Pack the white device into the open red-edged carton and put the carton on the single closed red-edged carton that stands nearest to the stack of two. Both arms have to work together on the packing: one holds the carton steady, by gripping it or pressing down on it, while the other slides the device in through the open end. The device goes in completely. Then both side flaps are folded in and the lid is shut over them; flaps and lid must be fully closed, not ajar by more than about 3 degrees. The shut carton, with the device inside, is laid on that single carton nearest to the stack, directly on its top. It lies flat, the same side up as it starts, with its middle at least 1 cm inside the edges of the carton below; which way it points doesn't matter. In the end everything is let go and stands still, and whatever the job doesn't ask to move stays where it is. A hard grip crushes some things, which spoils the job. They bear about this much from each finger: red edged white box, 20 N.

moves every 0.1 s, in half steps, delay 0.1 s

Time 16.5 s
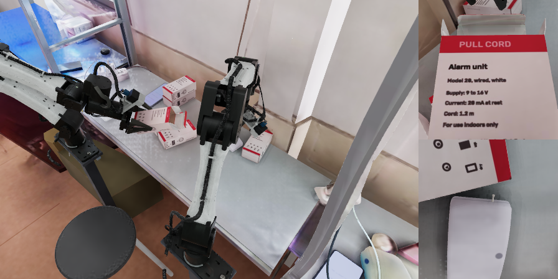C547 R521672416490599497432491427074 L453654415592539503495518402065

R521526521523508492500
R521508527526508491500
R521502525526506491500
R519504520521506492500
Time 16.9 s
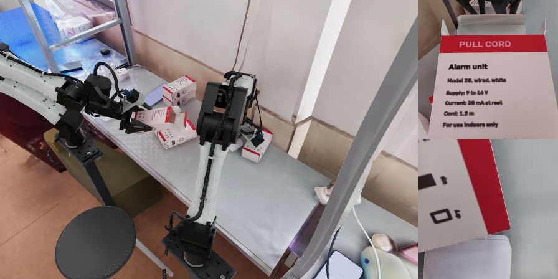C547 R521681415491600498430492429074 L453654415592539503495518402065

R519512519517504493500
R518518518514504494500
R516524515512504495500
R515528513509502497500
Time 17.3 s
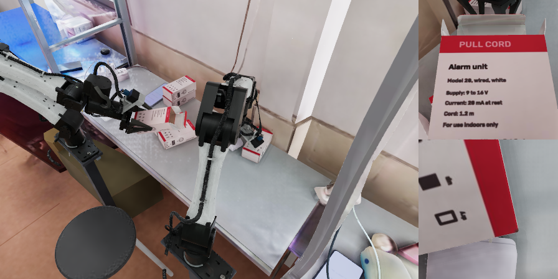C547 R521682416492600502430496429074 L453654415592539503495518402065

R515528511509502497500
R512532508507502496500
R510538503507502498500
R508542500
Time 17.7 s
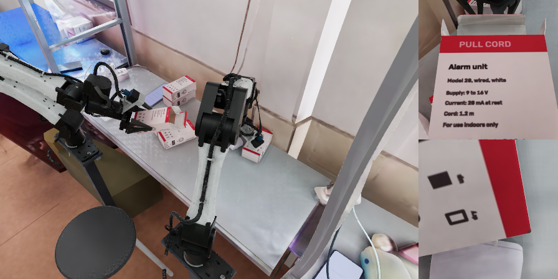C547 R522682417493600505429499430074 L453654415592539503495518402065

R507542496
R505540491
R501536484495500503500
R498532480493500504500
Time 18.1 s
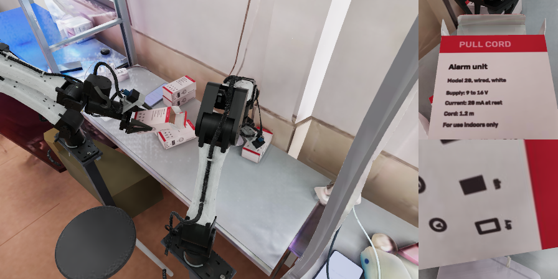C547 R524683419496599510428504430074 L453654415592539503495518402065

R498532480493500504500
R498532479491500503500
R496528478491500503500
R499516489
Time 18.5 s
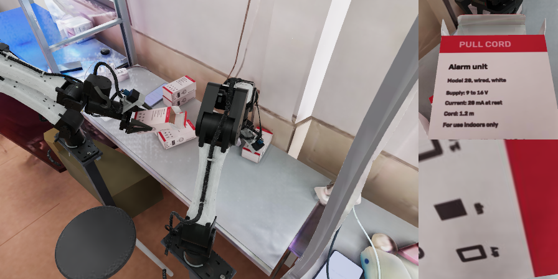C547 R523687417494600507428501430074 L453654415592539503495518402065

R503492503
R505488506
R505488506
R501478509504498499518
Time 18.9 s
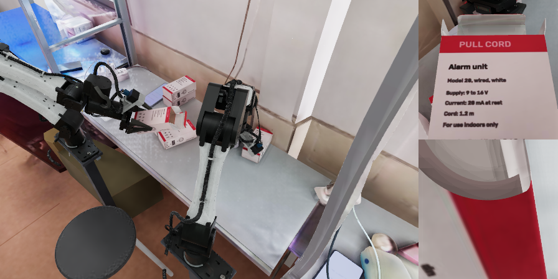C547 R523689416493600505428499430074 L453654415592539503495518402065

R500468513504498499518
R495456522504494499510
R494444532505490497500
R489438543506486495500
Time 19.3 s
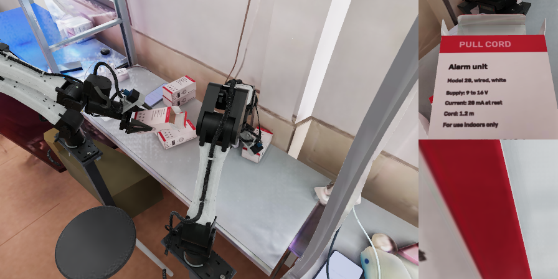C547 R522687416492600504429497430091 L453654415592539503495518402065

R479442542505480497500
R471454527502480499500
R471464512501482498500
R473470500501486498500
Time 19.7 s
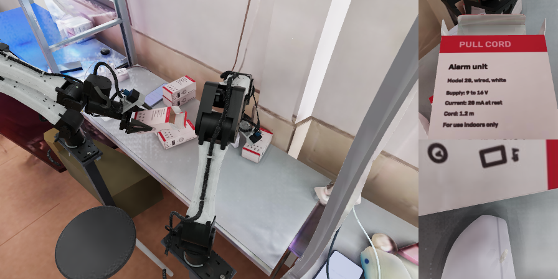C547 R519682421492600505433498426091 L453654415592539503495518402065

R473468498503488497500
R474466496505488497500
R473462492506488495500
R480456496507490496500
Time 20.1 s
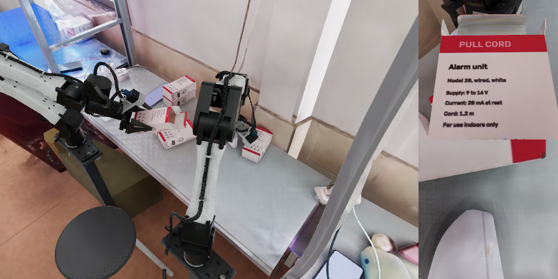C547 R515683419491600501436495423091 L453654415592539503495518402065

R485446502512490495500
R486440504514492494500
R485438502514492494500
R488440505514492494500
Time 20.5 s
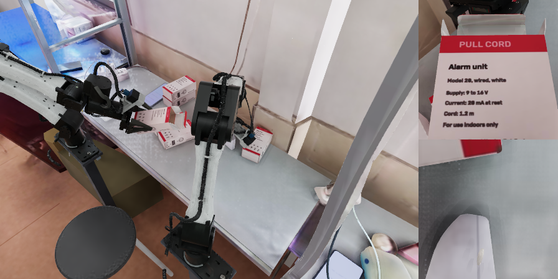C547 R513683417491600499438493422091 L453654415592539503495518402065

R488442507516492495500
R488446505514492496500
R489446507514492496500
R492446512516492495500
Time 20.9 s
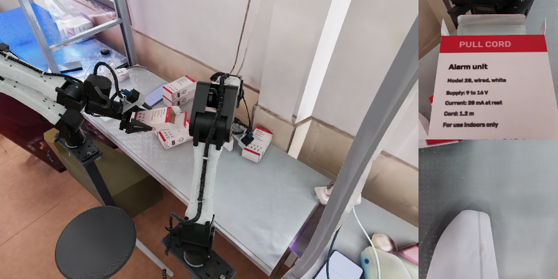C547 R511683416491600498439493421091 L453654415592539503495518402065

R494448513516494495500
R496448513516494495500
R497448516516494495500
R499448516516494495500
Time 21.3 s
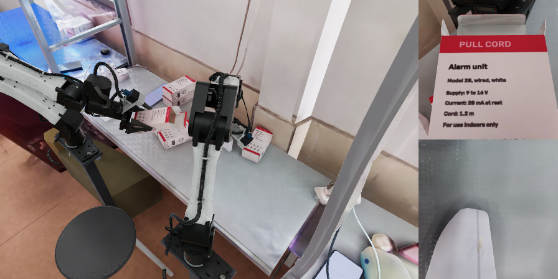C547 R510682415491600498440493420091 L453654415592539503495518402065

R499452516514496496500
R500466513511498497500
R501484509505498497500
R502494507
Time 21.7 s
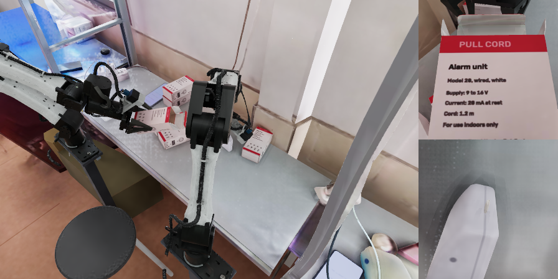C547 R510677417492600504442498419091 L453654415592539503495518402065

R502496507
R503496505
hold
hold
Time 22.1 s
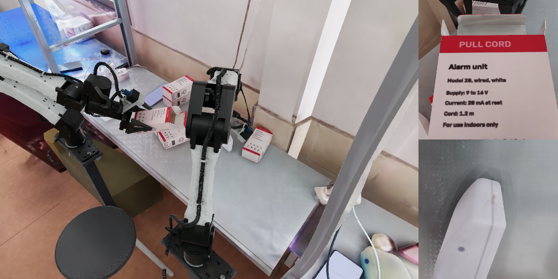C547 R510676418492600505442500418091 L453654415592539503495518402065

hold
hold
R501504498
R501504498
R501504498
R501504498
R501504498
R502504499
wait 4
R504506507500504500500
R507510517500508500500
R510516522500512500500
R511526520498512501500
R510534514496512501500
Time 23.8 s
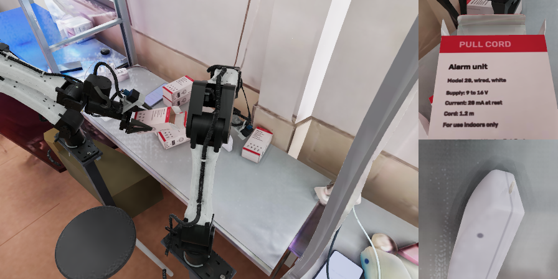C547 R510674420493599507441502419091 L453654415592539503495518402065

R510532514496512501500
R511530512498512501500
R513528512498510499500
R512532510498510499500
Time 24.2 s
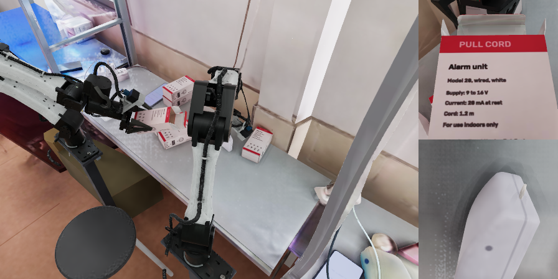C547 R511677421492600506440500420091 L453654415592539503495518402065

R511528512500508500500
R511524512500508500500
R509520511502508501500
R509518511502506501500
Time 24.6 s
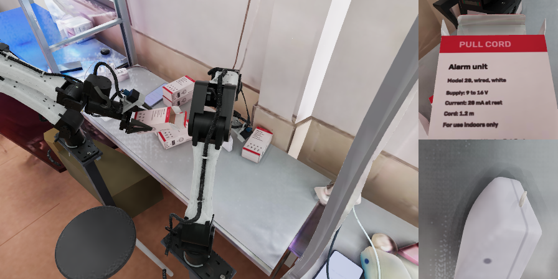C547 R511679421492600504439499421091 L453654415592539503495518402065

R509518511502506501500
R509518511502506501500
R507516512502506501500
R507510511504506499500
R506502508
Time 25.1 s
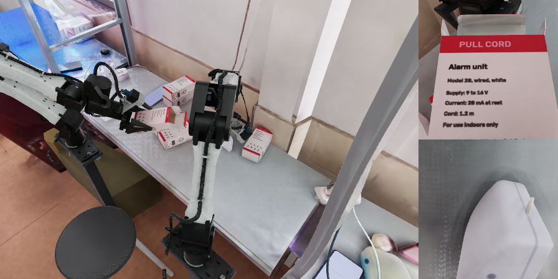C547 R511681422492600504438498421091 L453654415592539503495518402065

R505498504
hold
R499500496
R497500495
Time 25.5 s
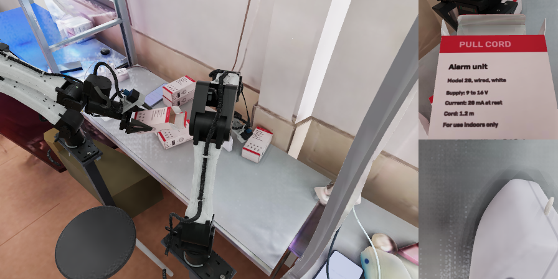C547 R512681423493600506437500423091 L453654415592539503495518402065

R497500495
R498500493
R497500495
R499498496
R498494499
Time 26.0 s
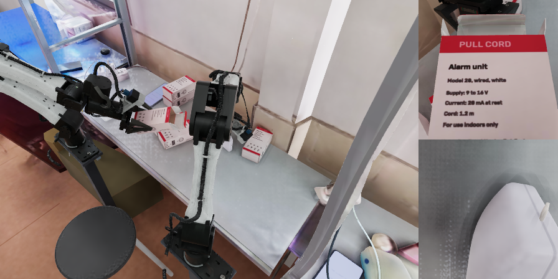C547 R512682423493600505437500423091 L453654415592539503495518402065

R498494499
R500494500
R500494500
R500494500
R500494500
R500494500
R500494500
R500496500
R500496500500498500460
R500496500500498500460
R500496500500498500460
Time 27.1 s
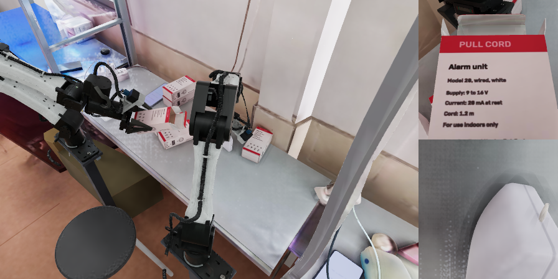C547 R512682423493600505437499423063 L453654415592539503495518402065

R500496500500500500472
R500496500500500500482
R500496500500500500494
R500496500500500500494
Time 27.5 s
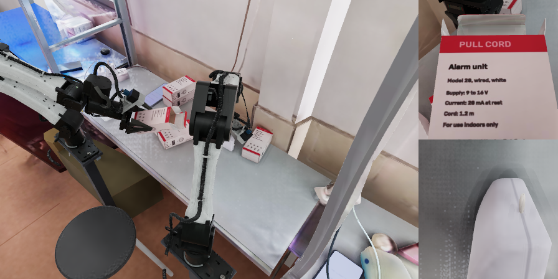C547 R512682423493600505437499423031 L453654415592539503495518402065

R500496500500500500494
R500496500500500500504
R500496500
R500496500
R500496500
R498492499
R498490499500498500500
R496484493505494497500
R494476486508490494500
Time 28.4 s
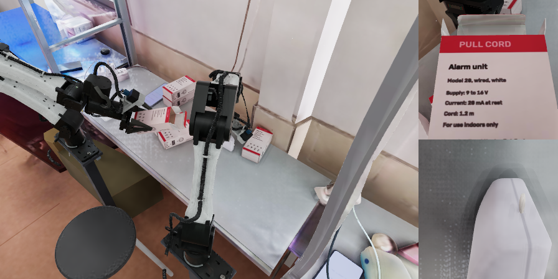C547 R512681422493600505437499423031 L453654415592539503495518402065

R493478469516482488500
R496486459525478480500
R499498456535474475500
R500500466543470469500
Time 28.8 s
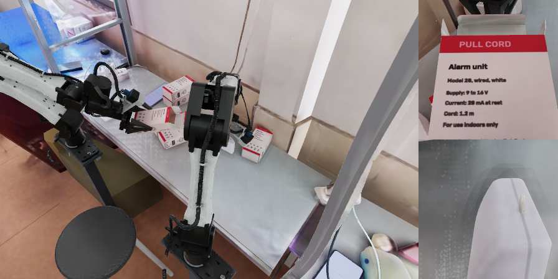C547 R511677413496600509441505419031 L453654415592539503495518402065

R500502481552468468500
R503500490554466466500
R504502499559468466500
R506500508561470466500
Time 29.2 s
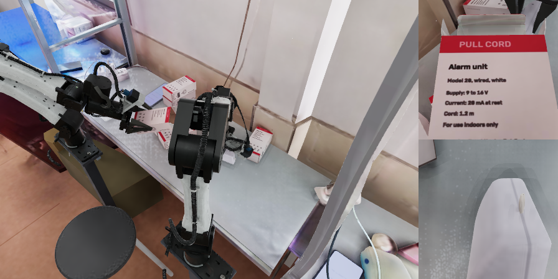C547 R509678400505597526454525415031 L453654415592539503495518402065

R504500514564472467500
R504496520561474471500
R505488531554480475500
R507482538549482477500
